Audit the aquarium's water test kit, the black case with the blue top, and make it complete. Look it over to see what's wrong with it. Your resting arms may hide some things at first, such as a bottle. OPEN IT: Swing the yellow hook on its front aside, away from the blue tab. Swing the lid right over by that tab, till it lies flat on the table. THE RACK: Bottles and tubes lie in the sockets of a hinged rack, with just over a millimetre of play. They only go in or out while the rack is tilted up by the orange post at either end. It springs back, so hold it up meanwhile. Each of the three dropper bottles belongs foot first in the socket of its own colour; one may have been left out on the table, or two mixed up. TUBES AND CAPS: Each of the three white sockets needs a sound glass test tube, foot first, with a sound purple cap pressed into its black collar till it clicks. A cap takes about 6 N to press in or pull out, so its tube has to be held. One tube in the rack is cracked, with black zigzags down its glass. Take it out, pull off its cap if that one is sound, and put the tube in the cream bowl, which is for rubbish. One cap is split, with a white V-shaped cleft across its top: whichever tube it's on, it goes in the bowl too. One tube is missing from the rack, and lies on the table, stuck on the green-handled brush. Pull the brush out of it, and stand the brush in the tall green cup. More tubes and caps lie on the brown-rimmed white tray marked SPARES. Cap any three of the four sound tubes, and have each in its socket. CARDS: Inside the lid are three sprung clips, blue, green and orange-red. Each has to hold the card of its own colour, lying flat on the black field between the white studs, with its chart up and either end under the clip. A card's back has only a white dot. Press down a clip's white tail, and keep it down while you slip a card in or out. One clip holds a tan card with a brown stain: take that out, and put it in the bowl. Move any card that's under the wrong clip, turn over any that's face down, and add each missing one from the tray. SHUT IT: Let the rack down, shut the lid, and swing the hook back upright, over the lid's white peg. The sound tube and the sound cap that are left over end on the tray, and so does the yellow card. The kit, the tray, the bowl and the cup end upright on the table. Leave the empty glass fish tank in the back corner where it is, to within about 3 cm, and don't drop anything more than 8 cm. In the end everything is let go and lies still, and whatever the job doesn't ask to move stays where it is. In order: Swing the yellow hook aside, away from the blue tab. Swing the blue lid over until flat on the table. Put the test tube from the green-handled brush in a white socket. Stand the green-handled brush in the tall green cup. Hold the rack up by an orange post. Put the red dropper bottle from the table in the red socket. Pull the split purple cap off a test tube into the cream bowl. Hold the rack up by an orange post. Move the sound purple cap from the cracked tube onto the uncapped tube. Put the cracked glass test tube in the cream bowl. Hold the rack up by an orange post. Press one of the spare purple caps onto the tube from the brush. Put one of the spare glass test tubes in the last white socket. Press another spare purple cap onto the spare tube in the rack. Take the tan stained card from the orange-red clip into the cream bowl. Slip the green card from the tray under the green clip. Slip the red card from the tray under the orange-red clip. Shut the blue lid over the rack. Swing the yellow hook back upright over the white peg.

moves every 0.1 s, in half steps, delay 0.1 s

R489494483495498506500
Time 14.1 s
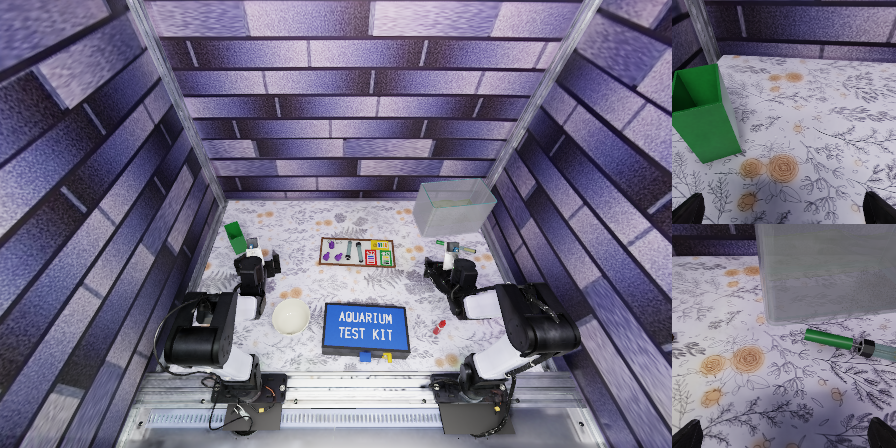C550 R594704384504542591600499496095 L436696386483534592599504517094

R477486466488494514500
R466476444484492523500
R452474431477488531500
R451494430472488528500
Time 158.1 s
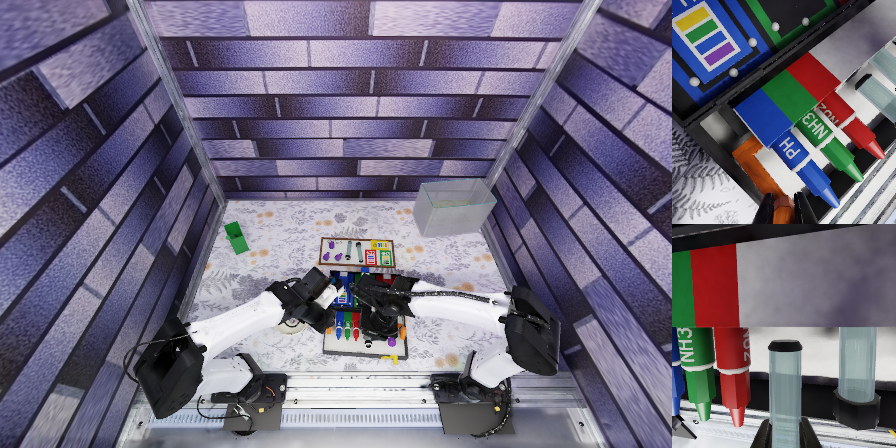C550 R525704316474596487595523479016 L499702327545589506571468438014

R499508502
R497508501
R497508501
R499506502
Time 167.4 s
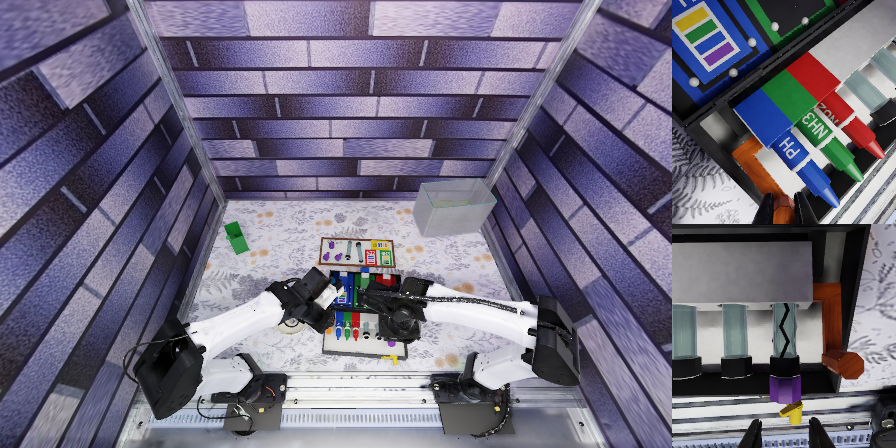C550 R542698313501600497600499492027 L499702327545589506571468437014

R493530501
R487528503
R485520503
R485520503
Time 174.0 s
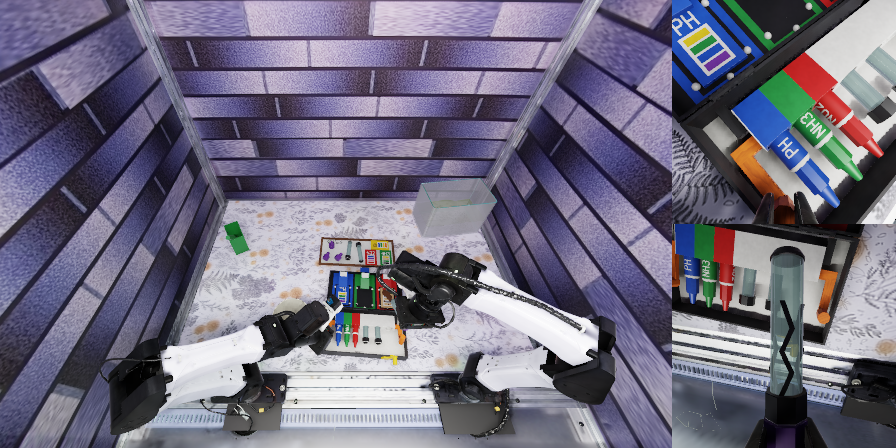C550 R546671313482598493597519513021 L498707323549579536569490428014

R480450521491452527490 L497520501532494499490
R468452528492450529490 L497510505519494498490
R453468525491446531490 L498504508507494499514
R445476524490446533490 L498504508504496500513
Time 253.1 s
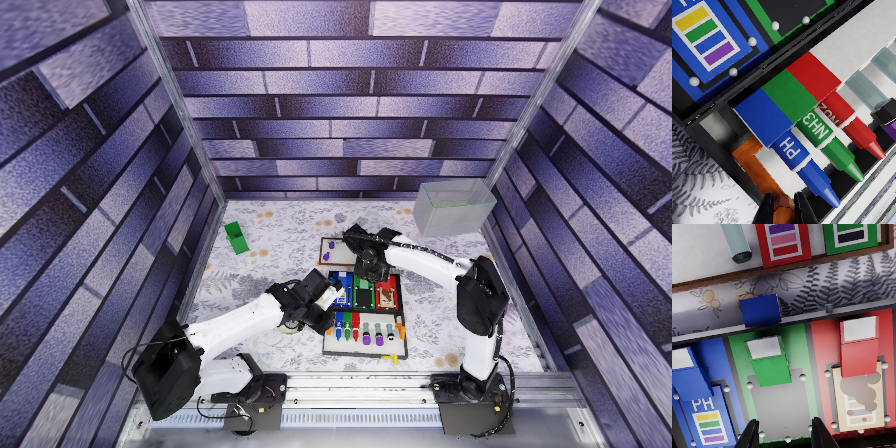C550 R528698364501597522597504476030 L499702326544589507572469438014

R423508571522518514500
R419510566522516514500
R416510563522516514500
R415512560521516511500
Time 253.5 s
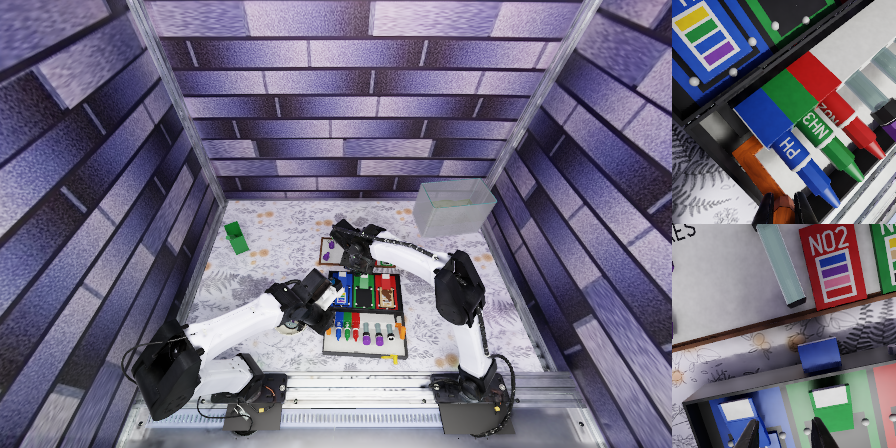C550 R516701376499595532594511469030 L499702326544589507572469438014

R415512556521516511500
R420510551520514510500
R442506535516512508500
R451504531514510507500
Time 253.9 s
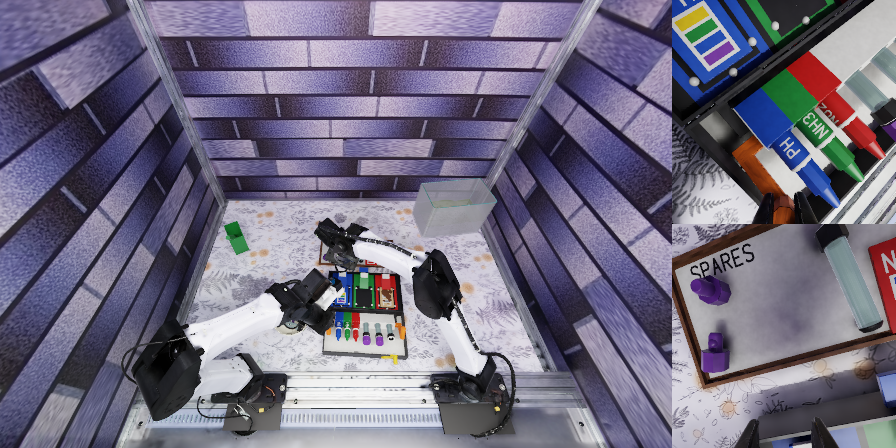C550 R505704384497592539592517466030 L499702326544589507572469438014

R456504525512510506500
R454504524511508505500
R460508517509508505500
R468510510505506503500
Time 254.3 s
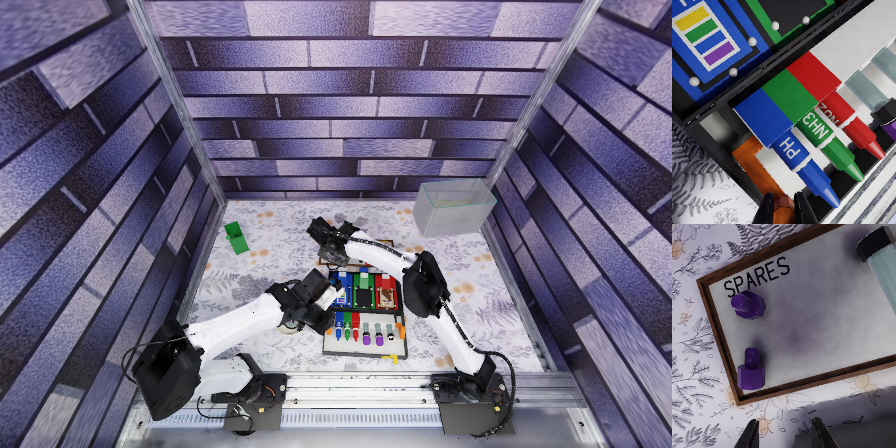C550 R500705388496590543591521464030 L499702326544589507572469438014

R477508506505506503500
R478506507505506503500
R479506505506504501500
R474506507506504501500
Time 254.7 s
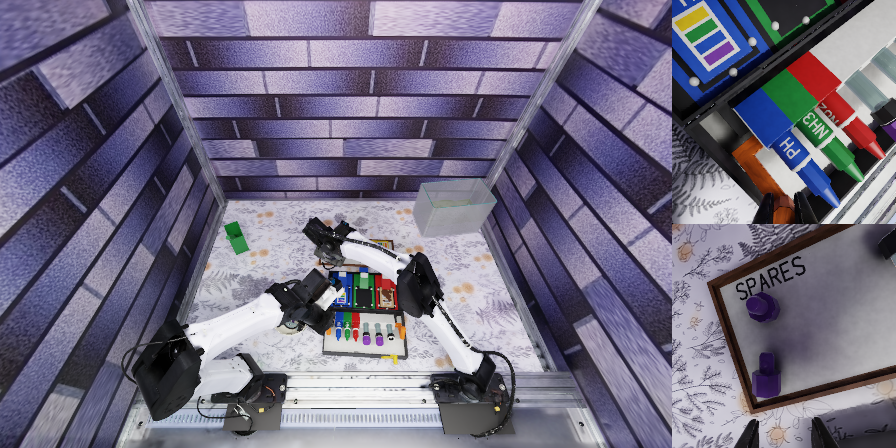C550 R496706390496589545590523462030 L499702326544589507572469438014

R476506503504504500500
R481506502
R490504497
R494504495
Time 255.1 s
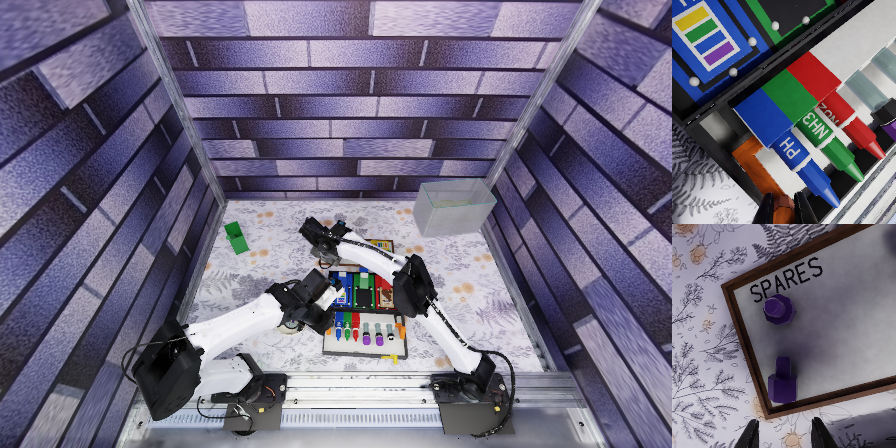C550 R494707391496589545590524462030 L499702326544589507572469438014

R493502496
R492502498
R492502498
R492502498
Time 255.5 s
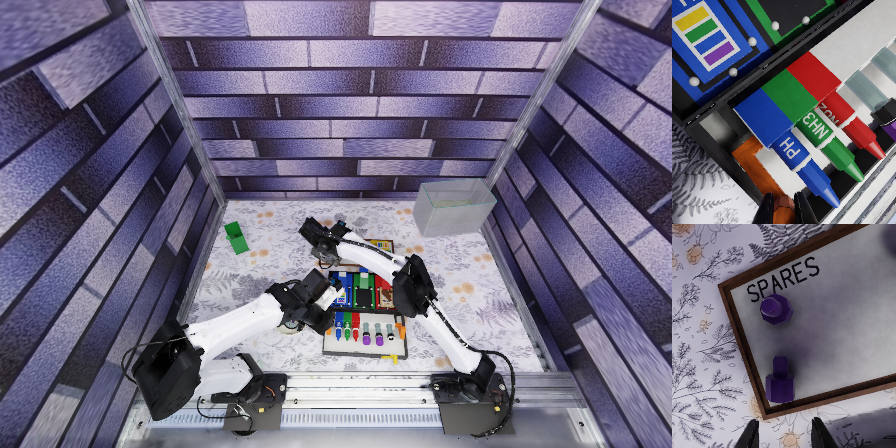C550 R494707391496589546589523462030 L499702326544589507572469438014

R494502499
R496502500
hold
hold
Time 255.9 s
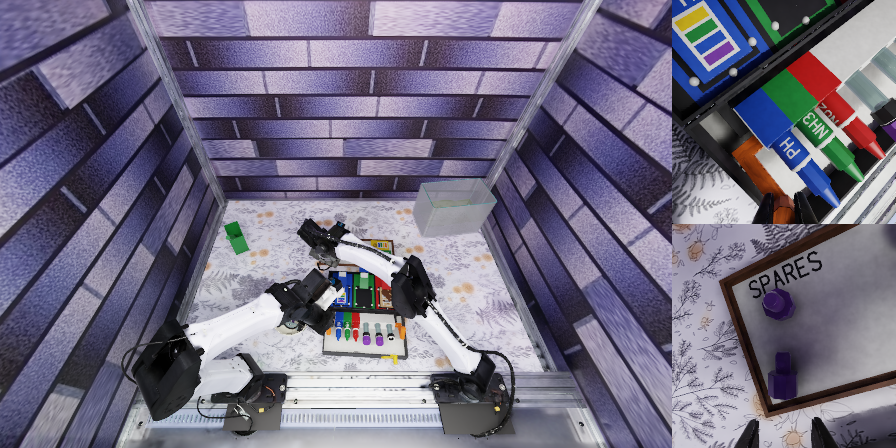C550 R493707390497589546589523461030 L499702326544589507572469438014

hold
R497508505
R496518507501502503500
R494528512
R494534515
R497536514
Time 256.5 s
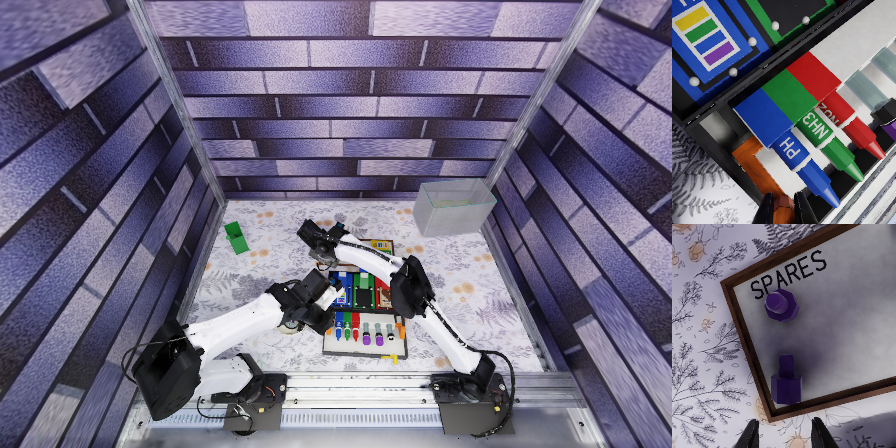C550 R493709391496588547589524461030 L499702326544589507572469438014

R500528513
R500518513
R500512513
R500514513
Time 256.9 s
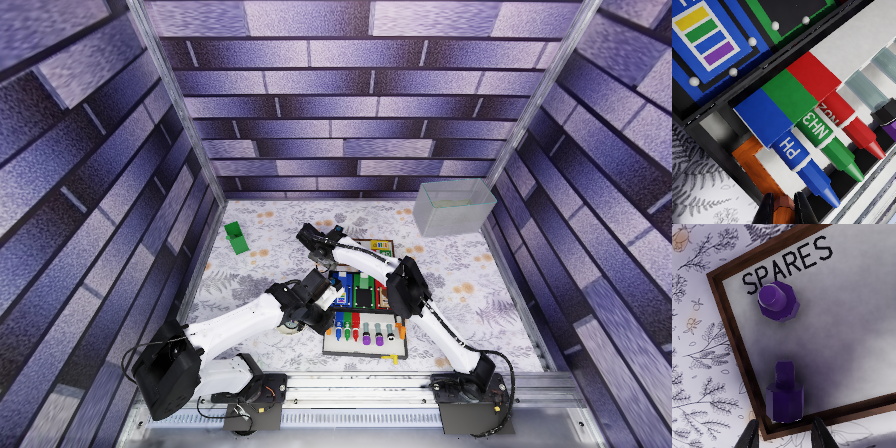C550 R492713391497589546589524461030 L499702326544589507572469438014

R501518516
R501520516
R503514515
R504504513
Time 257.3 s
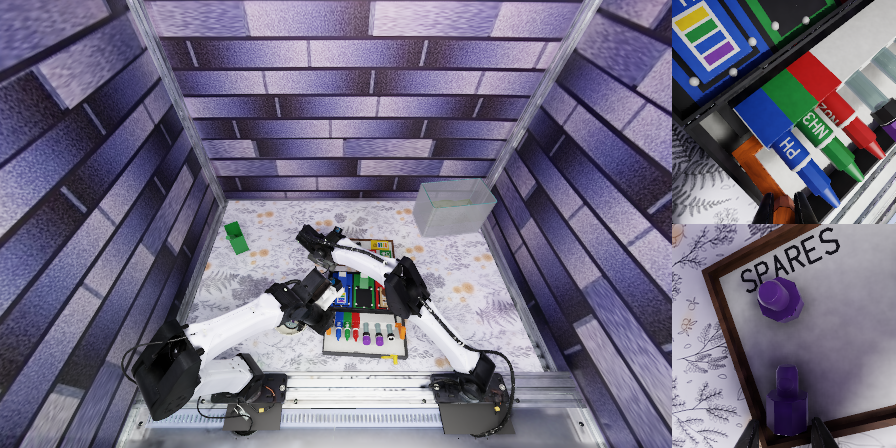C550 R491716392497588547589524461030 L499702326544589507572469438014

R505502512
R505502512
R506502510
R504502509
R502500505
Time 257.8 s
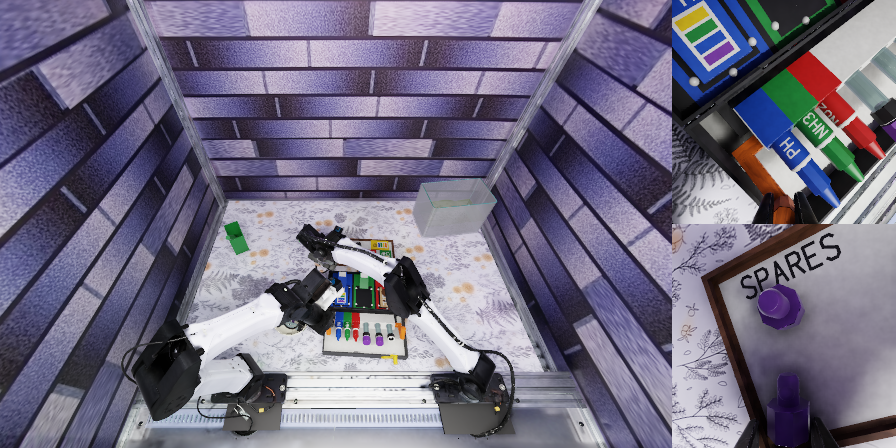C550 R492716394497588547588525460030 L499702326544589507572469438014

hold
R497502496
R496502495
R496502495
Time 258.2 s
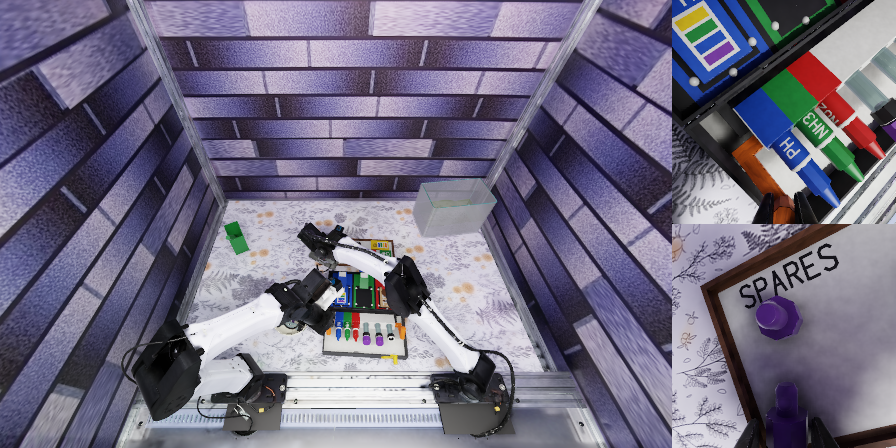C550 R492716394496588547588525460030 L499702326544589507572469438014

R498502495
R498502495
R499502497
hold
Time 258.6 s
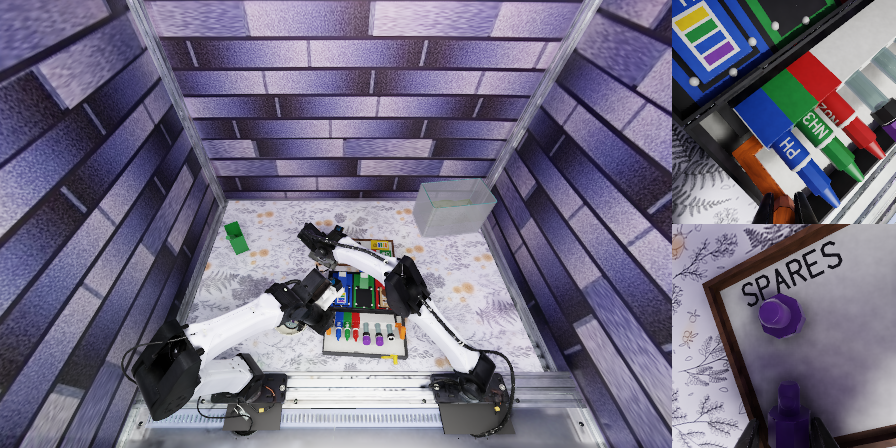C550 R492716394496588547589525461030 L499702326544589507572469438014

R503502499
R504504500
R504504500
R504504500
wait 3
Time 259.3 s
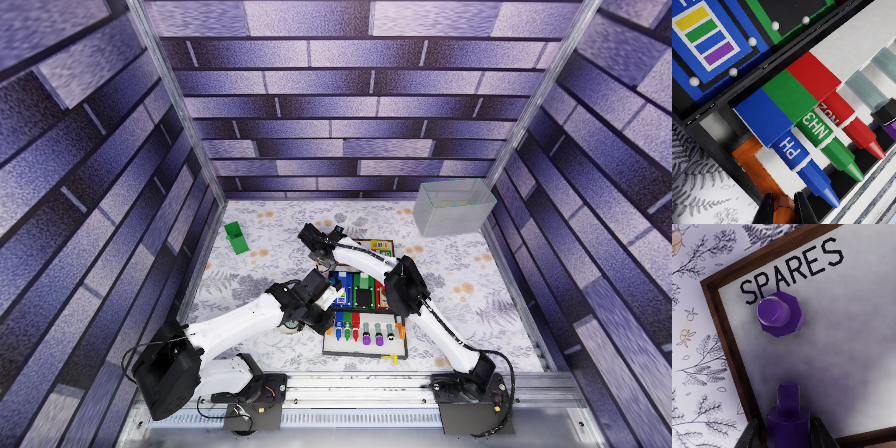C550 R492717394496588547589525461030 L499702326544589507572469438014

hold
hold
hold
hold
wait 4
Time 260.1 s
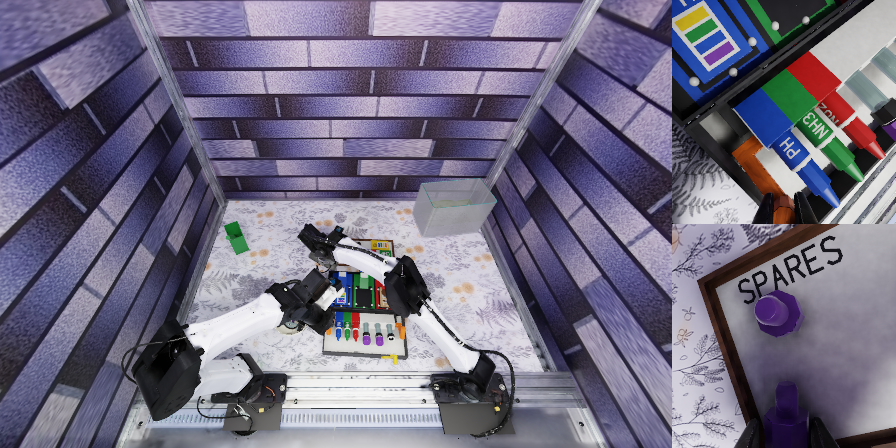C550 R492717394496588547589525461030 L499702326544589507572469438014

R502498501500500500492
R502498501500500500492
R502496501500500500484
R500496500500500500487
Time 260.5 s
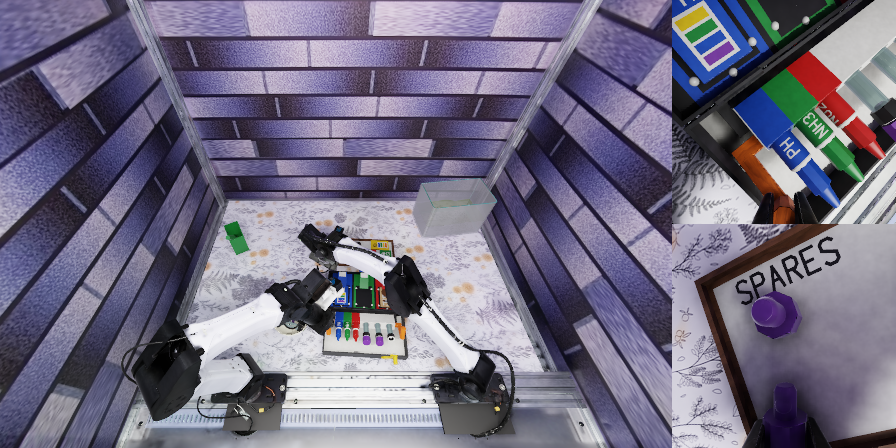C550 R492717394496588547589524461023 L499702326544589507572469438014

R500496500500500500488
R500496500500500500492
R500496500500500500492
R500496500500500500492
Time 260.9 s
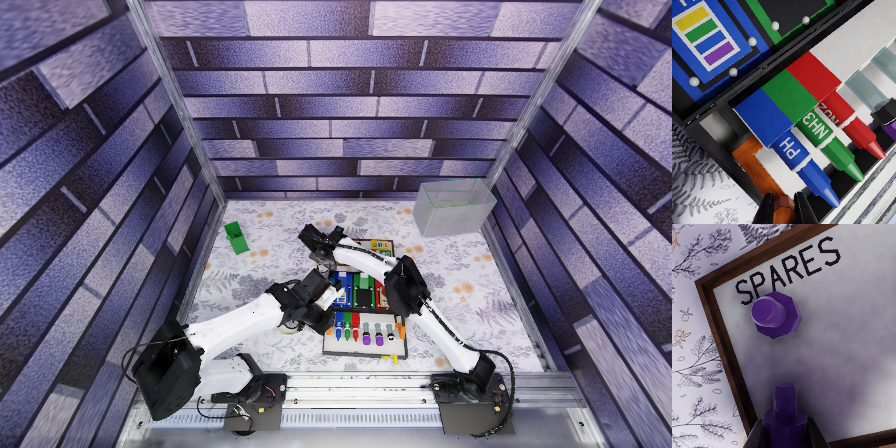C550 R492717394496588547589524461023 L499702326544589507572469438014

R500496500
R502478496
R506460492
R524434479498498499490
R538406465
R552398455497496501490
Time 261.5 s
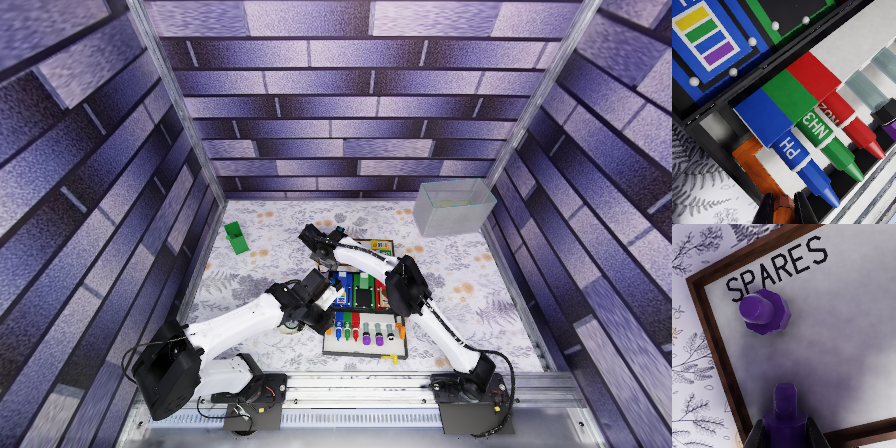C550 R496715391499590544590520460023 L499702326544589507572469438014

R555402454498494504490
R558424453495492504490
R541456467496494503490
R536466465496492503490
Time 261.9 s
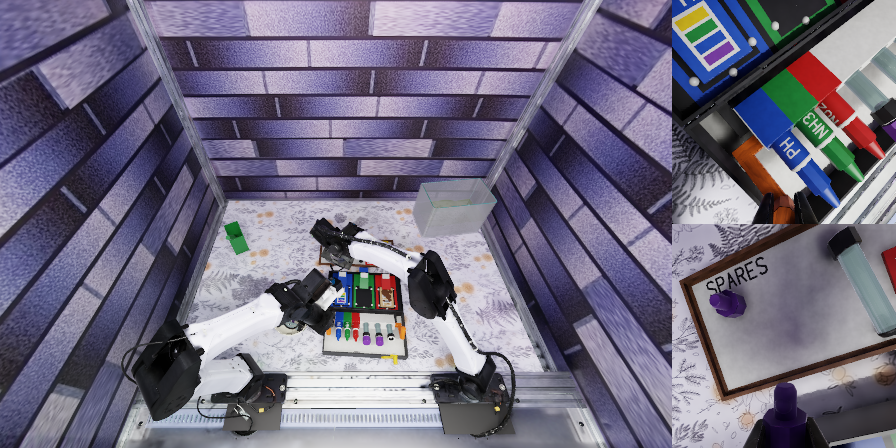C550 R507702383498591541590519461023 L499702326544589507572469438014

R537466458496490503490
R547460443494490504490
R530452464499492506490
R530450464498492508490
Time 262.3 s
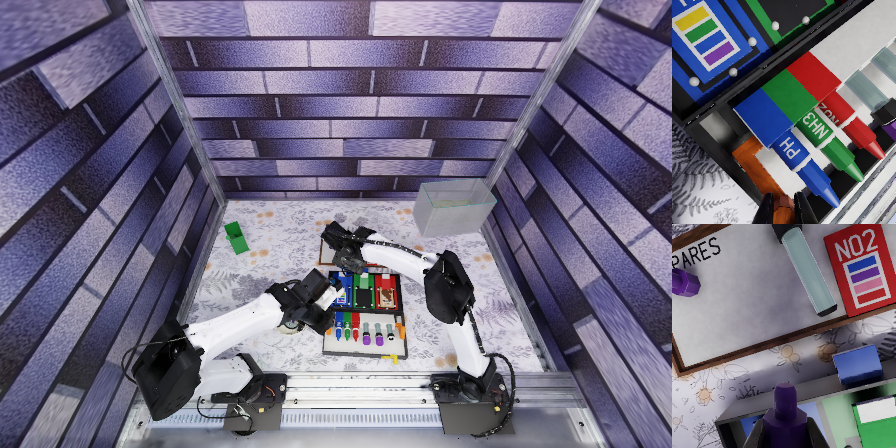C550 R514701376499593536592515464022 L499702326544589507572469438014

R536458456495492504490
R550468438491490500490
R535470453495492502490
R535468448495490502490
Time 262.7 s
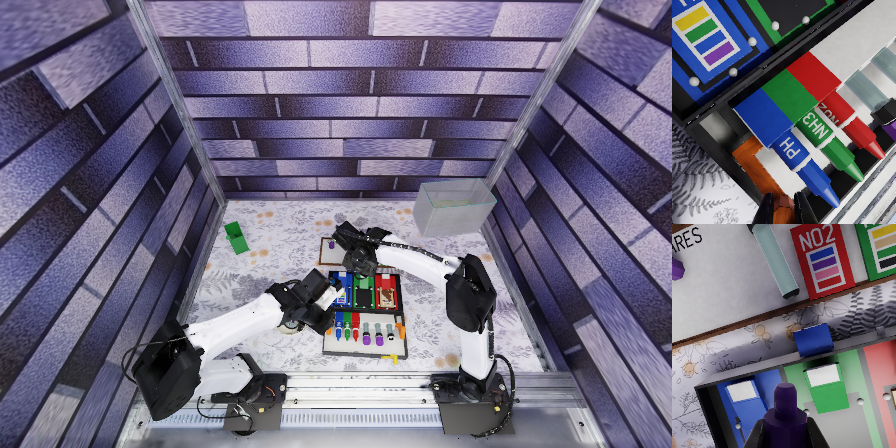C550 R522695368497594533593515467022 L499702326544589507572469438014

R540472444493490501490
R552474430489488499490
R537474445491492500490
R536476442491490500490
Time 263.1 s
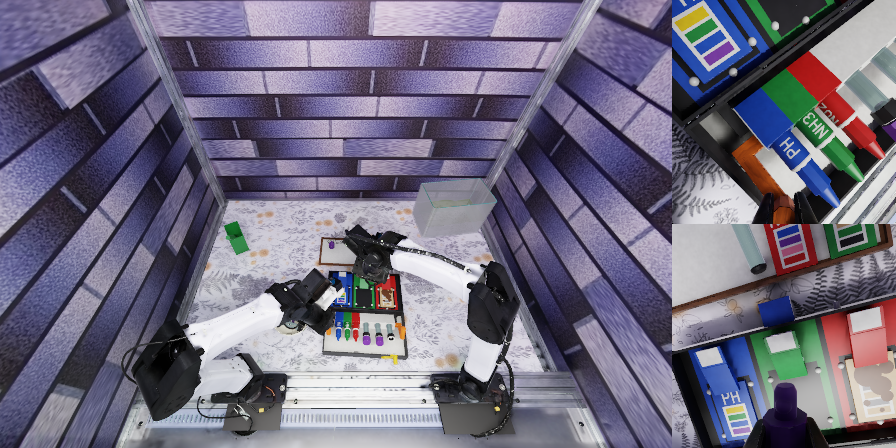C550 R529692360496596528594513470022 L499702326544589507572469438014

R536482435489490499490
R546488418484488496490
R534486434487490498490
R528486431487490498490
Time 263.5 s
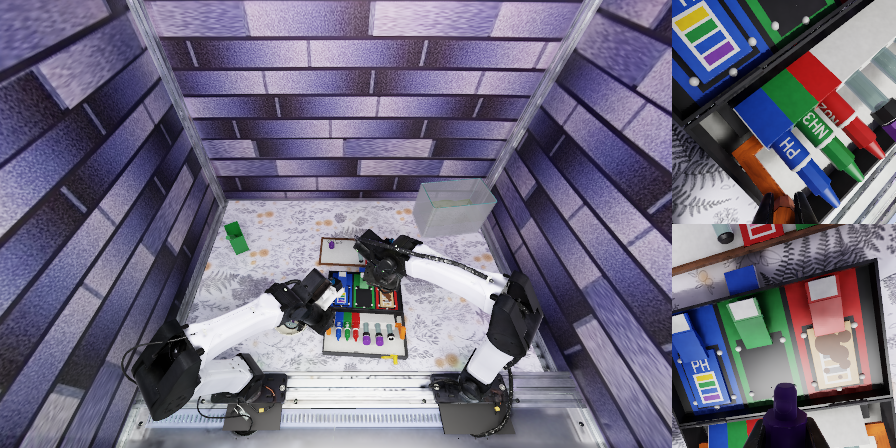C550 R535689351496597523595511472022 L499702326544589507572469438014

R528494424487488498490
R532498406484486496490
R523496424487488495490
R519498424486488497490
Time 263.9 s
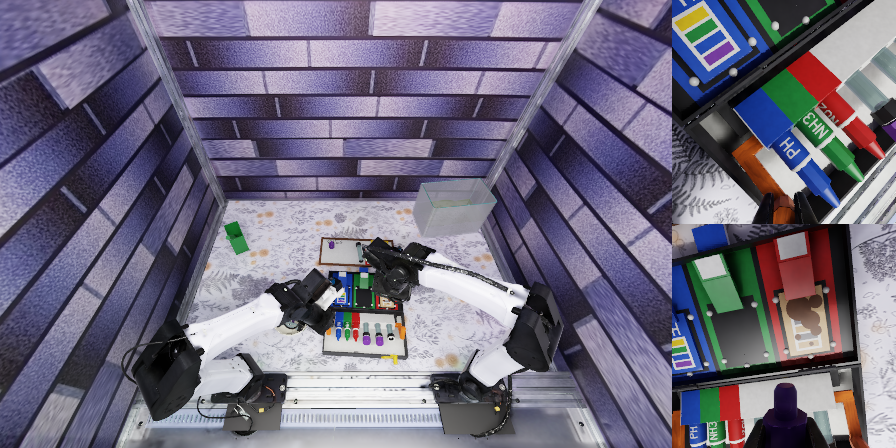C550 R540689342496598518597509476023 L499702326544589507572469438014

R517504419486488497490
R521510403482486495490
R515504422486490497490
R511506422486492497490
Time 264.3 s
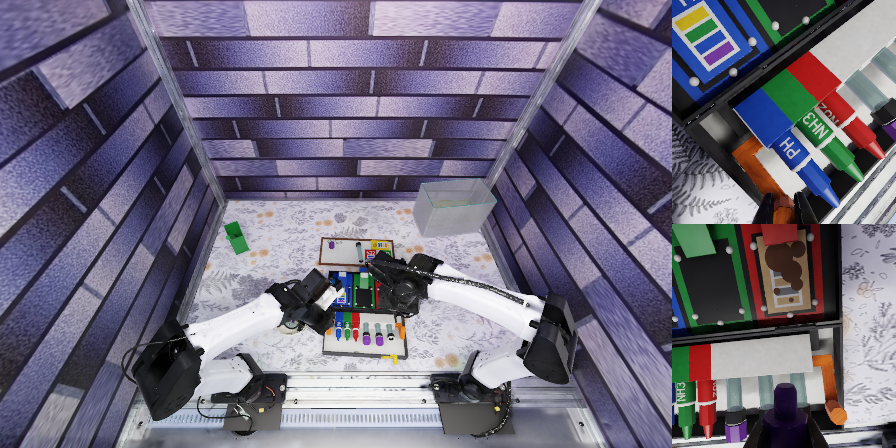C550 R542689329496599511599506484022 L499702326544589507572469438014

R506514418484492496490
R508520401482490495490
R506514422486494497490
R502520431486498497490
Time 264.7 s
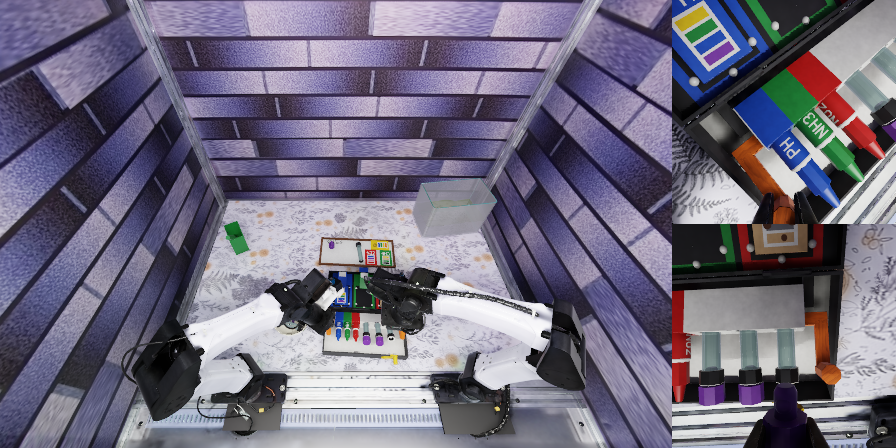C550 R543692317497600504600503491022 L499702326544589507572469438014

R495526439488500496490
R492532437488498496490
R487528446489500499490
R486522461493502501490
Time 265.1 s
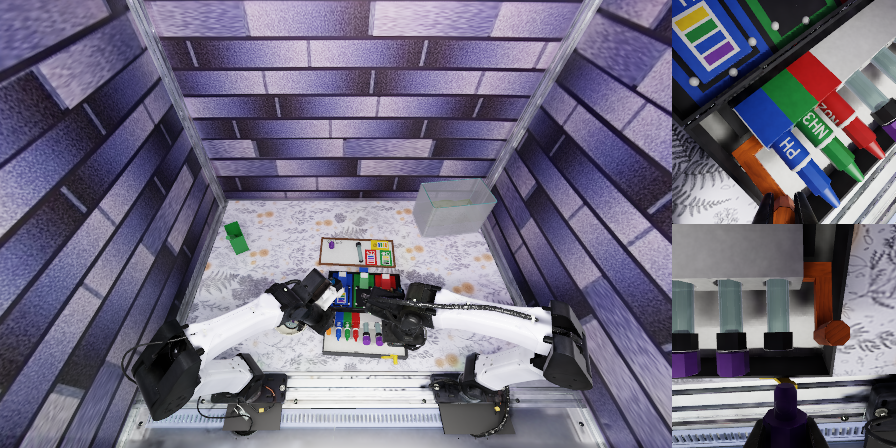C550 R543696309499600499600500493023 L499702326544589507572469438014

R490522479
R493524492
R496524498
R495524502
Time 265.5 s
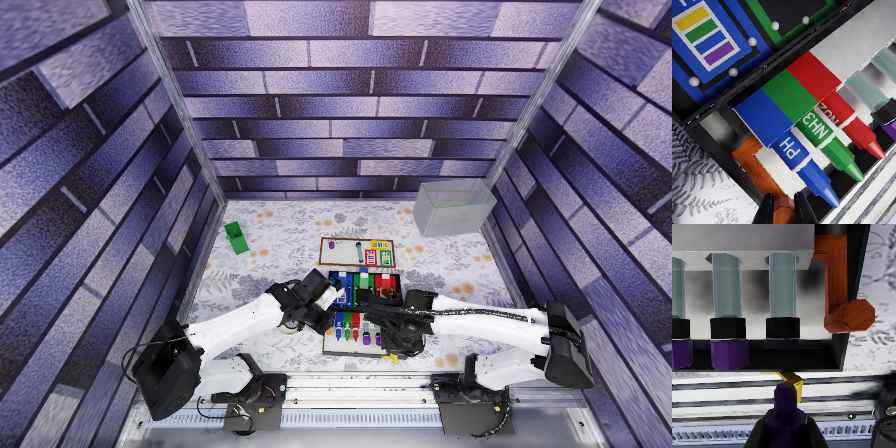C550 R542698307499600497600501493022 L499702326544589507572469438014

R496524503
R498524504
R500522504
R499518502
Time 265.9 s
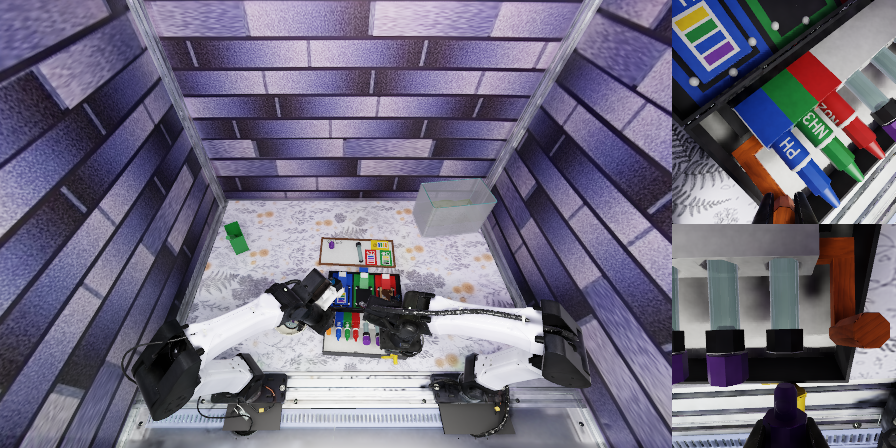C550 R542701308498600497600502492022 L499702326544589507572469438014

R498512499
R497510496
R500508496
R500508496
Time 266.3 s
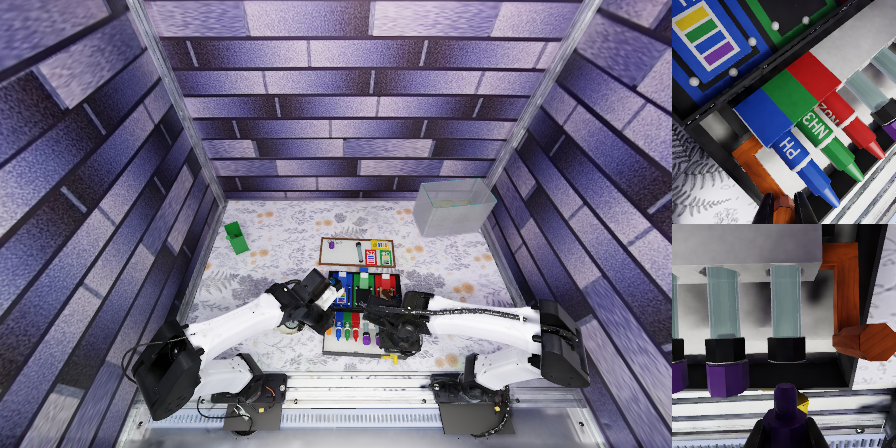C550 R541702308498600498600502492022 L499702326544589507572469438014

R500508496
R502506496
R502504496
hold
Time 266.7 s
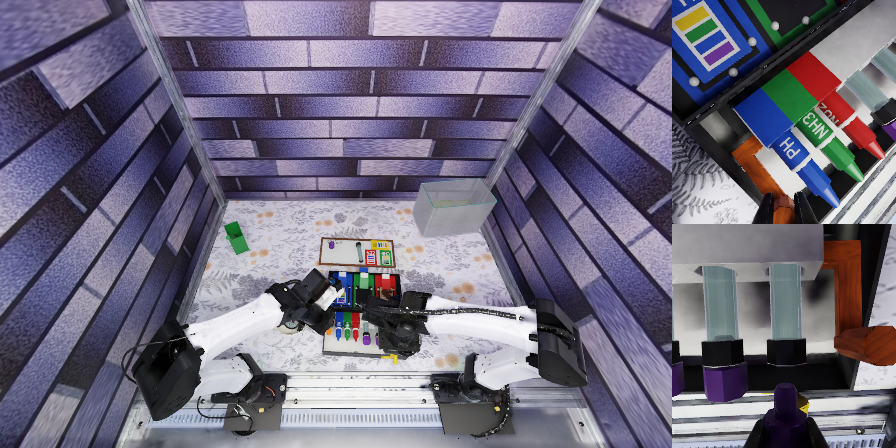C550 R542703308499600497600501492022 L499702326544589507572469438014

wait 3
R501502503
R500504504
R501506507
R501508507498498499490
R501506507
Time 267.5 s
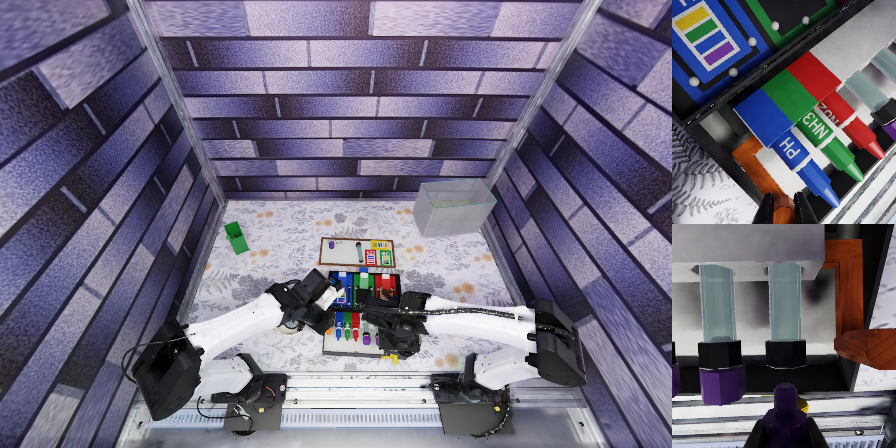C550 R542704308499600496600500493022 L499702326544589507572469438014

R500504504
hold
hold
hold
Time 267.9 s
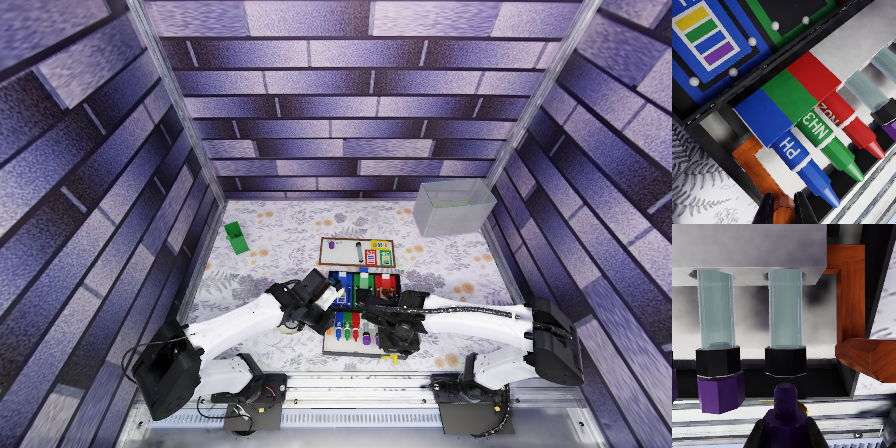C550 R542704308500600496600500494022 L499702326544589507572469438014

R502502505
R500504509
R502506510
R501506512502500501490
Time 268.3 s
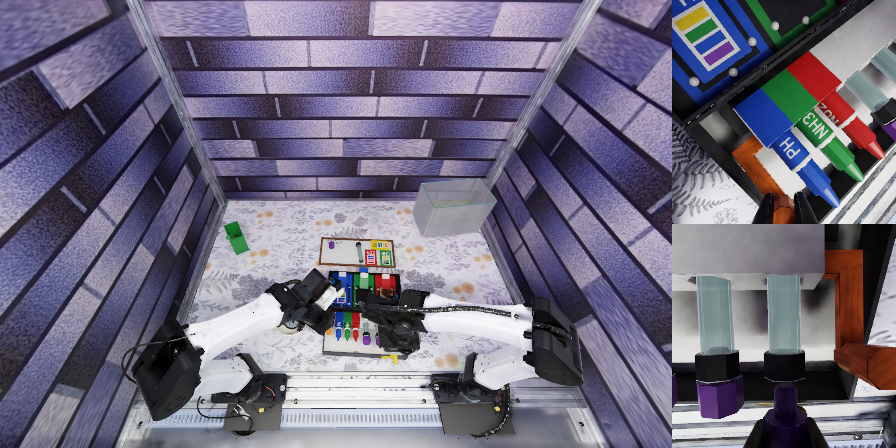C550 R542704309499600495600500493022 L499702326544589507572469438014

R501504507
R500502504
hold
hold
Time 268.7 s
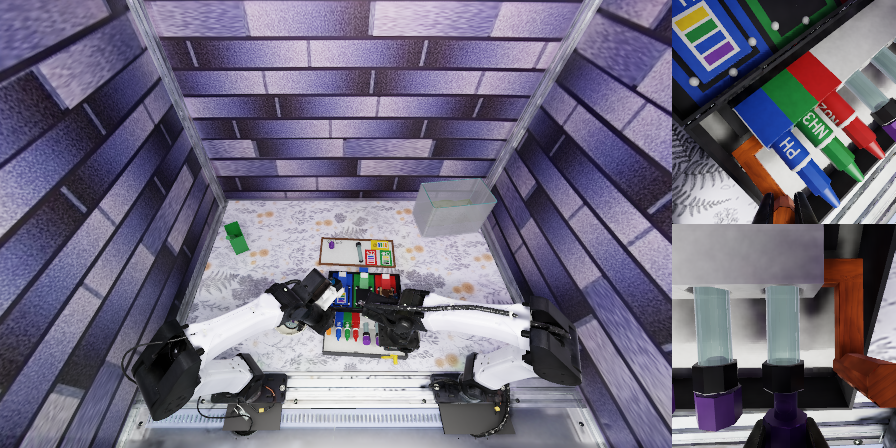C550 R542705310499600496600500493022 L499702326544589507572469438014

hold
R500500504
R500500504
R501502507
R501504507
R502506510
R501506512
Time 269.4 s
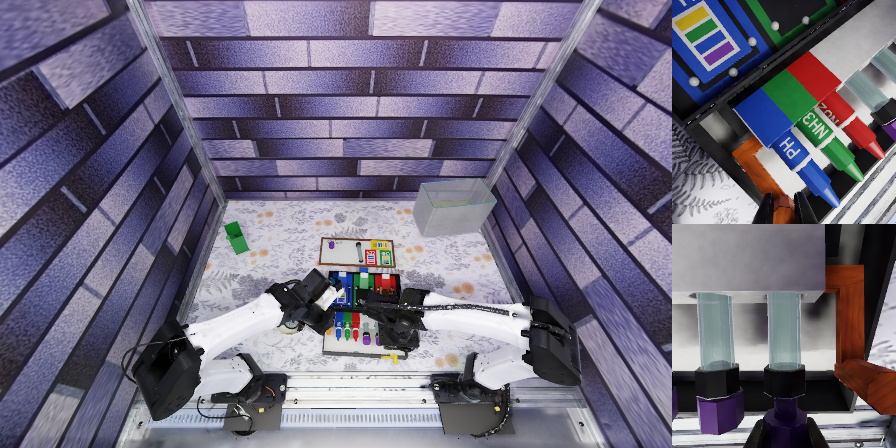C550 R542705311499600496600501493022 L499702326544589507572469438014

R500508513
R499508515
R500508518
R501510521
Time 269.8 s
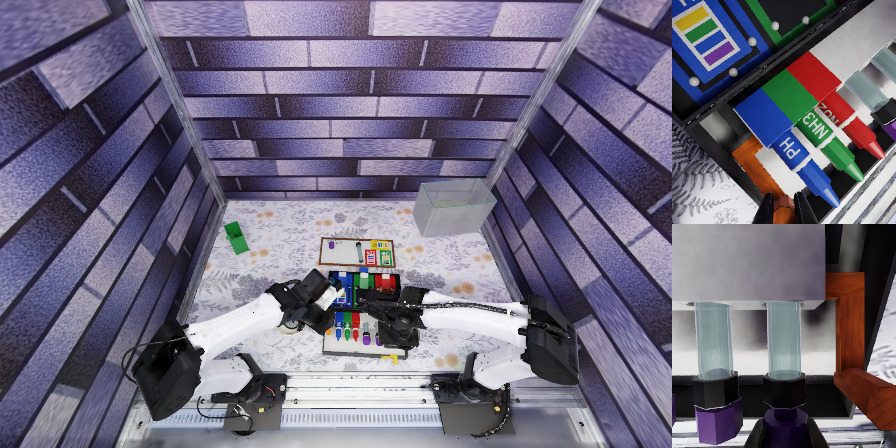C550 R542706311498600494600501494022 L499702326544589507572469438014

R502508521
R503508520506502496490
R503508517506502496490
R502506514506500496490
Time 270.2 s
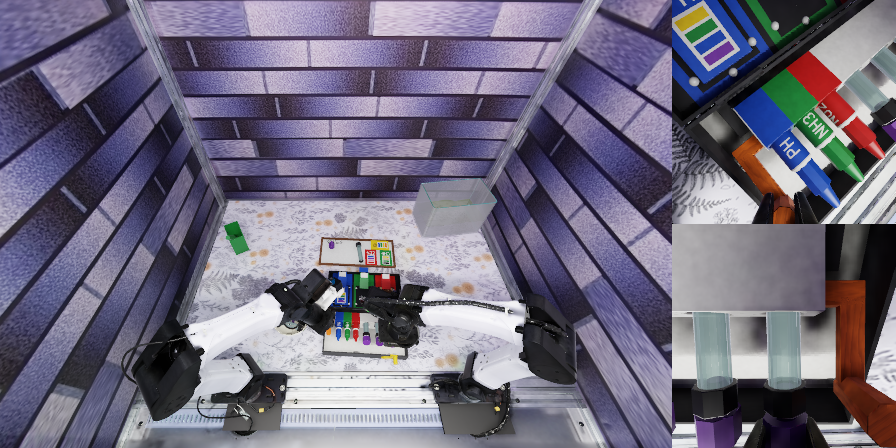C550 R542707312498600493600502493022 L499702326544589507572469438014

R503506513506500496490
R503506513506500496490
R503504513
R502504510
R502504510
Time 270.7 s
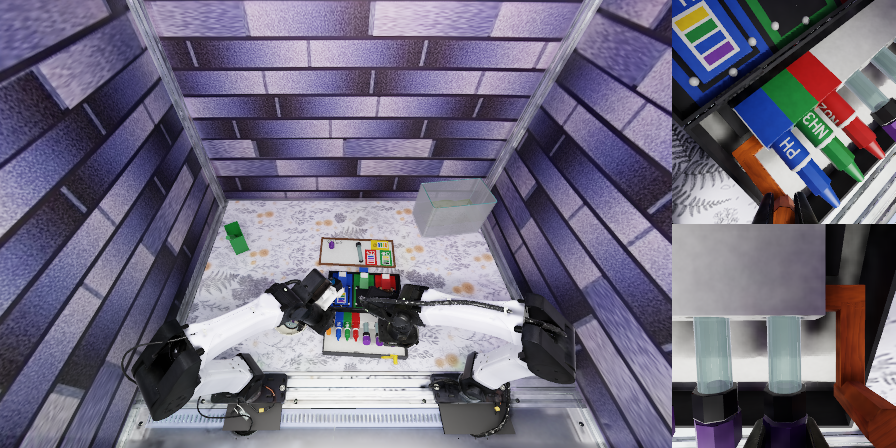C550 R542707313499600494600501494022 L499702326544589507572469438014

R502502510
R502502510
R502502510
R502502510
R502502510
R502502510
R502502510
R502502510
R501502512
R500502513
R500502513
R498502513
R498502513
R498502513
R500502513
R500502513
R498502513
R498502513
R498502513
R498502513
R498502513
R498502513
R498502513
R499502515
R500504518
R498504517
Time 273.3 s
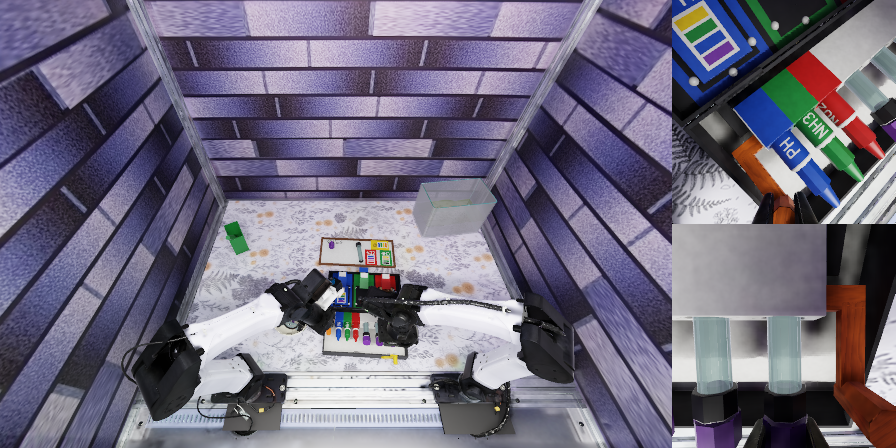C550 R542707313499600494600501494022 L499702326544589507572469438014

R498504517
R498504517504502500490
R500504518506502501490
R498504517506502501490
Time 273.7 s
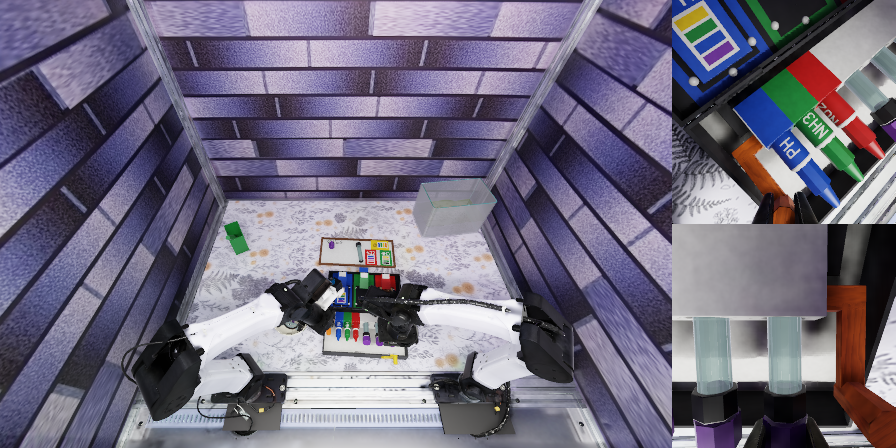C550 R542707313499600493600501494022 L499702326544589507572469438014

R498504517507502499490
R498504517507504499490
R498504517507504499490
R498504517507502499490
R498504517507504499490
R498504517507504499490
R498504517507504499490
R498504517507504499490
R499500511507504499490
R498498504507504499490
R498498504507504499514
R497498505507502499509
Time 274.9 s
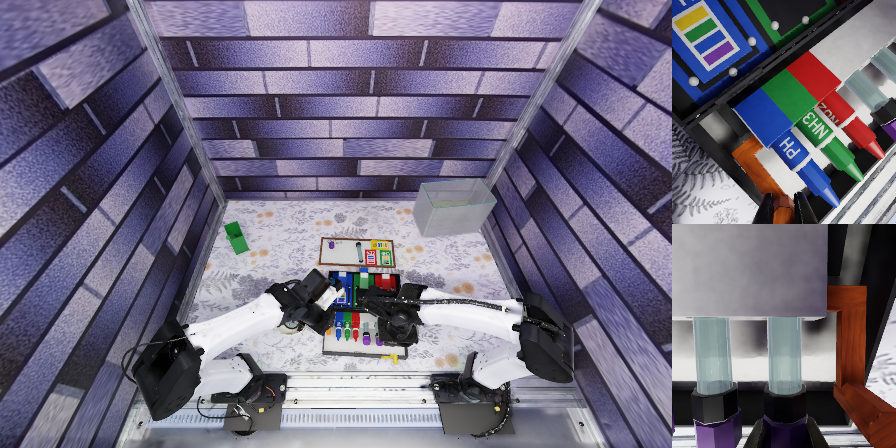C550 R542707313499600494600501494025 L499702326544589507572469438014

R499498506506502501505
R498496495
R498496490
R497494487
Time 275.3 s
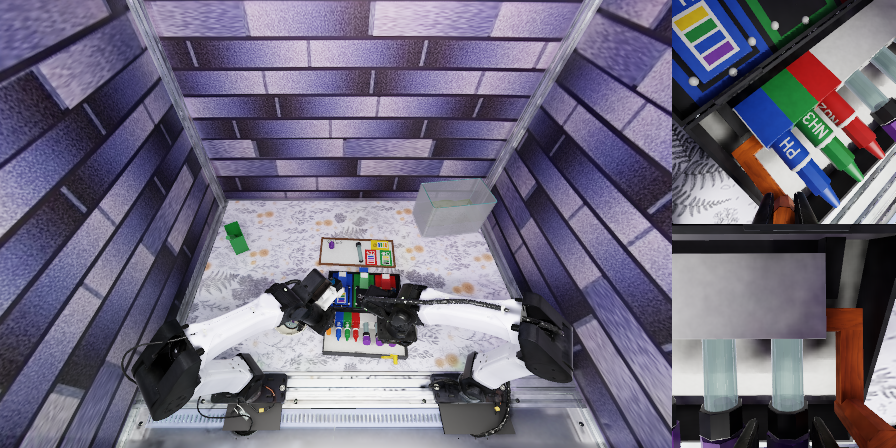C550 R542707315499600498600501494031 L499702326544589507572469438014

R499494488
R499494488
R499494488
R499470488
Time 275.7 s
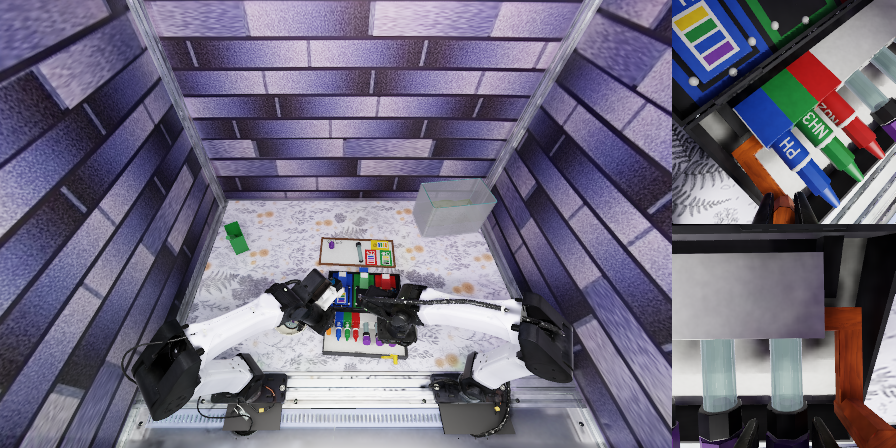C550 R542707315499600498600501493031 L499702326544589507572469438014

R499448488
R499428493
R496416495
R500440496
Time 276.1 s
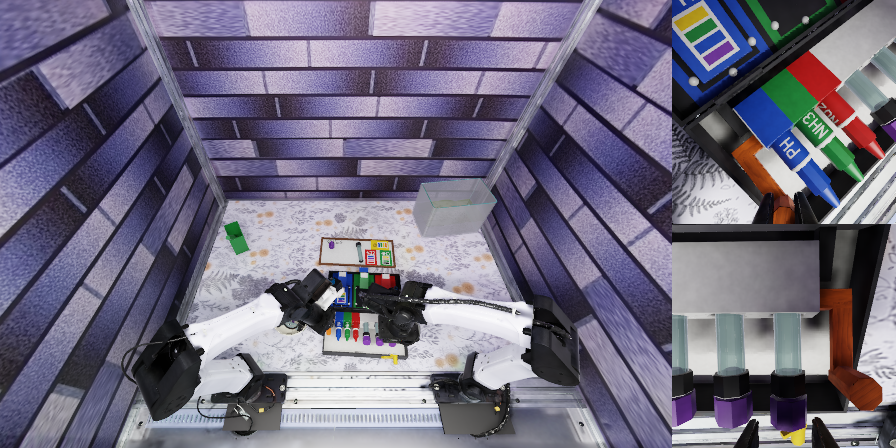C550 R541699314497600498600503493031 L499702326544589507572469438014

R506466492
R508488493496500495500
R505492496
R498492499
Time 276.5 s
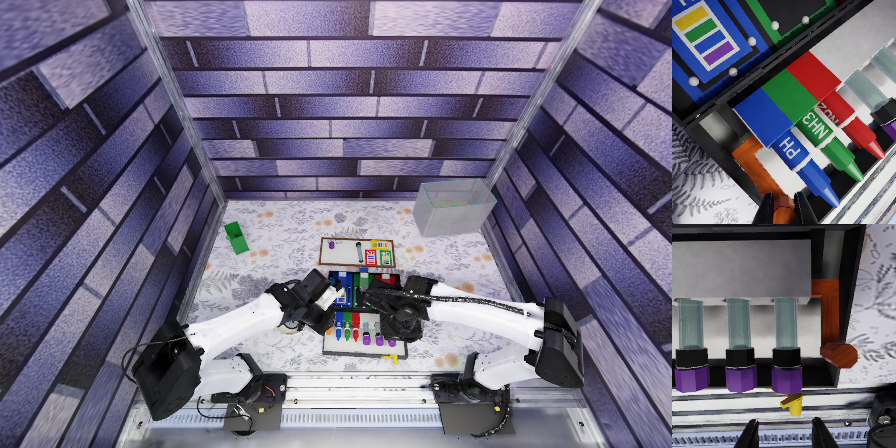C550 R542696313499600497600501493031 L499702326544589507572469438014

R496492500
R495492502
R496496503
hold
